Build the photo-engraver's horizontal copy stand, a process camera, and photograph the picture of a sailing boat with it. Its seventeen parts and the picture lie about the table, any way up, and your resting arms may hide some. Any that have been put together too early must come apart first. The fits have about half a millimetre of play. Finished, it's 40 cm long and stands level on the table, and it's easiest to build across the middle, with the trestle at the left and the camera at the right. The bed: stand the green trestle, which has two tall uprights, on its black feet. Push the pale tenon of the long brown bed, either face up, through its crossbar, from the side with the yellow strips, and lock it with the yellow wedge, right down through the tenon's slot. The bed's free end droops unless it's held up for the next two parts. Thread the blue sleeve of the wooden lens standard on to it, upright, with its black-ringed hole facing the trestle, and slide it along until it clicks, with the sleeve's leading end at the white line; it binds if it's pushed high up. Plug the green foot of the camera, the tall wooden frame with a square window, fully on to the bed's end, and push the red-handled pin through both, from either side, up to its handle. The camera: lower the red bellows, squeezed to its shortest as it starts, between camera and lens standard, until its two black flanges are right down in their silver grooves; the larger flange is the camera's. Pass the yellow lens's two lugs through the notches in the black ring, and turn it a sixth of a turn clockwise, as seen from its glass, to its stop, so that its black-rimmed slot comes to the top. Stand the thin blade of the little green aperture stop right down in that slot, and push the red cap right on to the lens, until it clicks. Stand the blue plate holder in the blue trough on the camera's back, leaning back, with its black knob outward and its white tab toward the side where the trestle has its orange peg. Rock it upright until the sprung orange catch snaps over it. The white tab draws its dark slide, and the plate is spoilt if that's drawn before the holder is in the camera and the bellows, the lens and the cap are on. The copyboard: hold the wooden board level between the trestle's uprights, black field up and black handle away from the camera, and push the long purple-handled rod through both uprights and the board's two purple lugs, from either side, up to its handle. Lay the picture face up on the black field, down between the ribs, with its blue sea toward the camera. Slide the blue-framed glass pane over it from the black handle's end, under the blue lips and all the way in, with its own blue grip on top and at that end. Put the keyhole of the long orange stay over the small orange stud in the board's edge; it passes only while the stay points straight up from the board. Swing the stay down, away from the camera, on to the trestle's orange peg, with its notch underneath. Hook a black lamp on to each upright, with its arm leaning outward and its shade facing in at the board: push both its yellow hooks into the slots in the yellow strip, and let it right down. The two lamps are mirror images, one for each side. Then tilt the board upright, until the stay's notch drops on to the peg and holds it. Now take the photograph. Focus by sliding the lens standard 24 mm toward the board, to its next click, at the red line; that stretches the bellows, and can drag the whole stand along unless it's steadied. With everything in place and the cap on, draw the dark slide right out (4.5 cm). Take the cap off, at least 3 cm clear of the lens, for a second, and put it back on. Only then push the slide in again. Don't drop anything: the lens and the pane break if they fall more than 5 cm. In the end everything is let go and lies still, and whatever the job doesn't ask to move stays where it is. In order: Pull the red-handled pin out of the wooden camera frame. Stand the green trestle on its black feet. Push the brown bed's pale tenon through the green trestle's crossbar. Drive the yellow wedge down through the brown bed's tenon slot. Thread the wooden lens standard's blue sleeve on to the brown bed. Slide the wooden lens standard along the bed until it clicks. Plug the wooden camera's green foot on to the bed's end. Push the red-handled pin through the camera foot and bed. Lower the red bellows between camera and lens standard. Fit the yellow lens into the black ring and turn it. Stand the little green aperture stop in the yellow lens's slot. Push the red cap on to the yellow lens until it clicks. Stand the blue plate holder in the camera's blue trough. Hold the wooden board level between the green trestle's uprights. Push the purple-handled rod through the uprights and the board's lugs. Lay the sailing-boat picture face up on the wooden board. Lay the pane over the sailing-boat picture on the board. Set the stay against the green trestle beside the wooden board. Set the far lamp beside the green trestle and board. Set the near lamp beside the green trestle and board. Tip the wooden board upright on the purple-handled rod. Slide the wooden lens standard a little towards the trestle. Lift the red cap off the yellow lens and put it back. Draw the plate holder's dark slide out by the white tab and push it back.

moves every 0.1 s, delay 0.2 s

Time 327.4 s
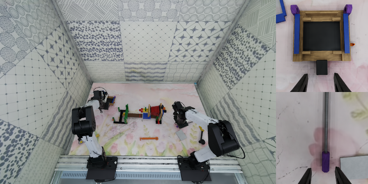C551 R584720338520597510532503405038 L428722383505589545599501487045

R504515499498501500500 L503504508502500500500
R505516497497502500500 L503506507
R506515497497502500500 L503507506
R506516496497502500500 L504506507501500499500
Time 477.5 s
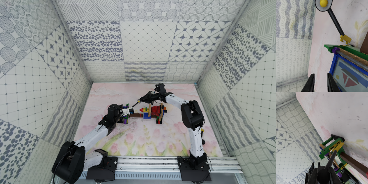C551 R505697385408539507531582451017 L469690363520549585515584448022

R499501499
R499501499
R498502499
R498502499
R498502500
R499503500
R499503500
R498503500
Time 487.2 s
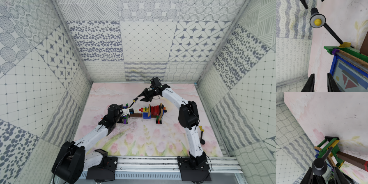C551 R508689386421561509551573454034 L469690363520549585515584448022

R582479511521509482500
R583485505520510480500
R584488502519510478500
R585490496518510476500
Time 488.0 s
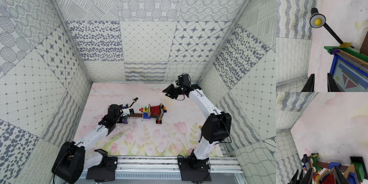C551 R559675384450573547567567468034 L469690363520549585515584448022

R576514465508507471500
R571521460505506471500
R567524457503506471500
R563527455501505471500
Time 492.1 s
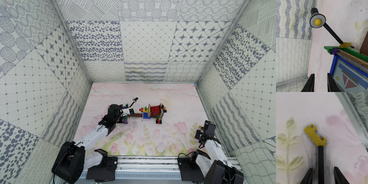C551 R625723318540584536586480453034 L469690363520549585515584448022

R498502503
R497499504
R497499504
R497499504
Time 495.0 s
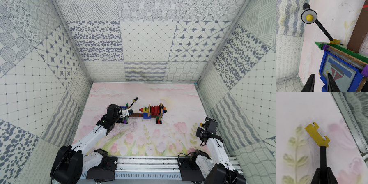C551 R623711324538583541589478460010 L466692357521561576525572436022

R478436525504481484491 L488506464477489487500
R476432521506481482491 L492504474484492491500
R475429520508481481491 L493501482489494494500
R470435525507477475491 L496502489493496496500
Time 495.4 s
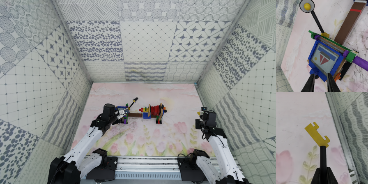C551 R615689336537573557593468481010 L463691348522571566540555427022

R467443531505473470491 L497501494496497497500
R462460536502472464491 L498502497497498498500
R460469541501472461491 L498501498
R453475540502473459491 L498501498
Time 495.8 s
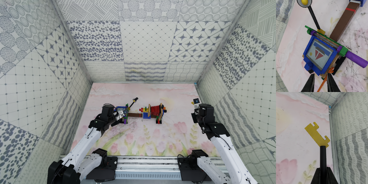C551 R602669346532560573584446506010 L462691345522574564543551426022

R448472539505473458491 L498501499
R440468533508474459491
R435468529510475460491
R431471520510477461491
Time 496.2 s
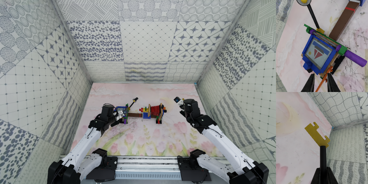C551 R582667358527552581548420535010 L462691345522574563544550426022

R429473513511478462491
R428475504512480463491
R428477498512482465491
R429480490513484467491
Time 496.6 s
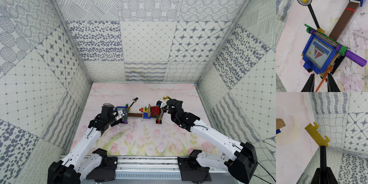C551 R556664362516539591501408540010 L462691345522574563545549426022

R430481484513485468491
R431485476513486472491
R431488471513487476491
R436507473511489485491
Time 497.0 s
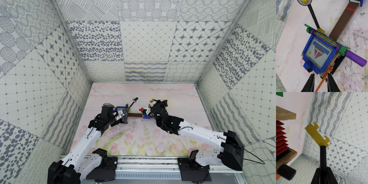C551 R530663357504528596461412527010 L462691345522574563545549426022

R441524478508490493491
R453544485504492499491
R460556488501492503491
R469566486499492503491
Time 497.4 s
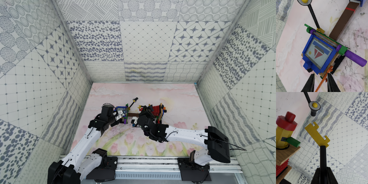C551 R508671350492523597444418515010 L462691345522574563545549426022

R472572483498491503491
R476566482498491503491
R479557483498493502491
R480536488499496503491
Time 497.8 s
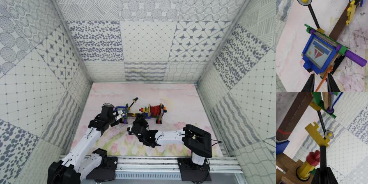C551 R500695346485527595439422513010 L462691345522574563545549426022

R481520492500498504491
R485506495500499505491
R490498497501500506491
R495498497501500505491
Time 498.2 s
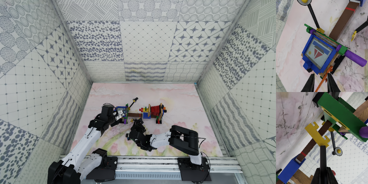C551 R495705343482529594436424512010 L462691345522575563545549425022

R497500497500500504491
R498501496500500504491
R498501496500500503491
R498501497
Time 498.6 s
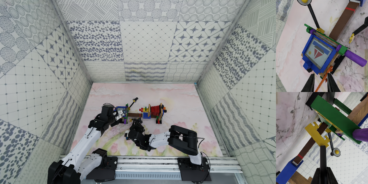C551 R494704344482528594438422512010 L462691345522575563545549425022

R499502498
R501502499
R501501500
R502501500
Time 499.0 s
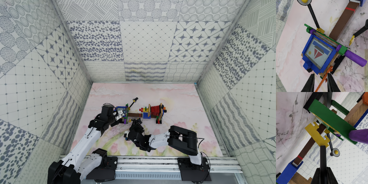C551 R493705343481528594440421511010 L462691345522575563545549425022

R502501500
R502501500
R502501500
R502501500
R502501500
R502501500
R502501500
R502501500
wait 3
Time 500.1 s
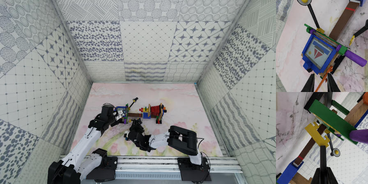C551 R493705343481528594440421511010 L462691345522575563545549425022

hold
R499500499
R497500499
R496500499
R495500500
R494499500
R494498501
R493497501
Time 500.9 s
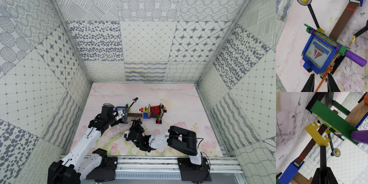C551 R493705342481528594439421511010 L462691345522575563545549425022

R494496501
R494497500
R495497500
R495497500
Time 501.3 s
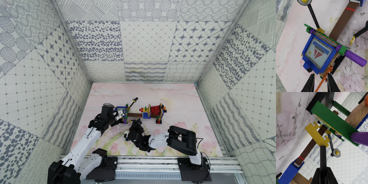C551 R493705343481528594439421511010 L462691345522575563545549425022

R496497501
R498499501
hold
hold
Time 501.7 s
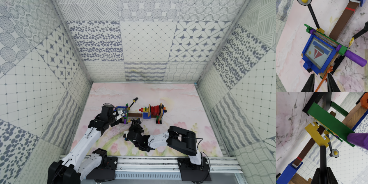C551 R492704343481528594440421511010 L462691345522575563545549425022

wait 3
R499499500
hold
R498499500
R498500500
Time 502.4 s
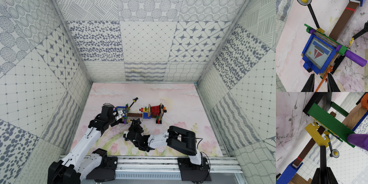C551 R492705343481528594440421511010 L462691345522575563545549425022

R498501500
R498501499
R498501499
R498501499
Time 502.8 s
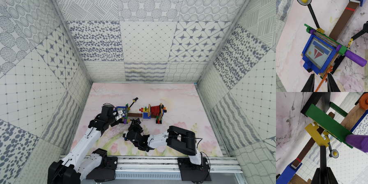C551 R491705343481528594440421511010 L462691345522575563545549425022

R498501499
R497501499
R497500499
R497500500
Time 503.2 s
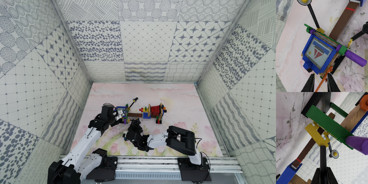C551 R491705343482528594440421512010 L462691345522575563545549425022

R497500500
R497499500
R498499500
R498499500
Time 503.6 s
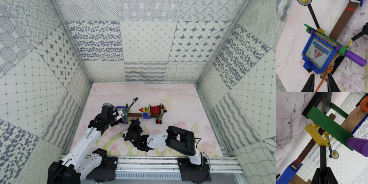C551 R490705343482528594439422512010 L462691345522575563545549425022

R498499500
R498499500
R498499500
R498499500
R498499500
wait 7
R499498500
R499498500
R499497500
R499497500
R499497500
R498496500
R498496500
R499497500
R502499499
R502499499
R502499499
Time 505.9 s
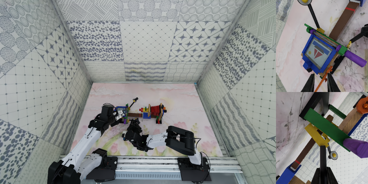C551 R490705343481528594440421511010 L462691345522575563545549425022

R502499499
R502499499
R502499499
R502499499
R502499500
R502499500
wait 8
R501500500500500498491
R501501500500500497491
R500501500500500495491
R498501500500500493491
R497500500500501492491
R495500501500500491491
R492498501500500492491
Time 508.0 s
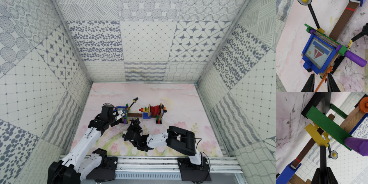C551 R490704342482529594437423512010 L462691345522575563545549425022

R490497501500500493491
R492499501500500494491
R493500501500500497491
R494501501
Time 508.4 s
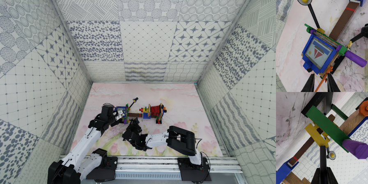C551 R489703343484531594432428512010 L462691345522575563545549425022

R494501501
R494501501
R494501501
R494501501
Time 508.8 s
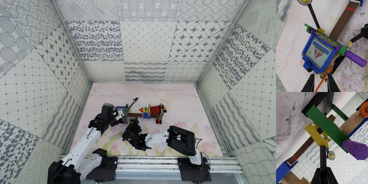C551 R488703343485531594431429512010 L462691345522575563545549425022

R495502501
R495502501
R496501501
R497501500
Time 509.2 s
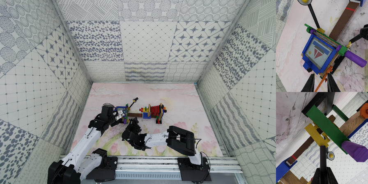C551 R488703343485531594430430512010 L462691345522575563545549425022

R499501500
hold
hold
hold
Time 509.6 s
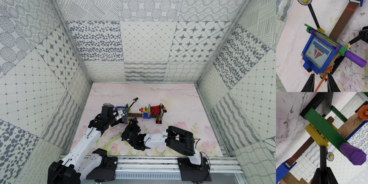C551 R487703343485530594431429512010 L462691345522575563545549425022

R500501500500499497491
R499502500500499493491
R498501500499499491491
R497501500499499490491
R496500500499500491491
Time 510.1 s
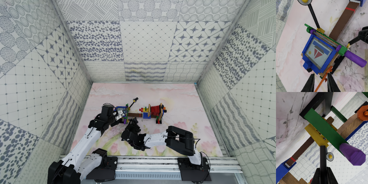C551 R487703343485531594429430512010 L462691345522575563545549425022

R496500500500500492491
R497501500500500493491
R497501500500499495491
R498502500500499496491
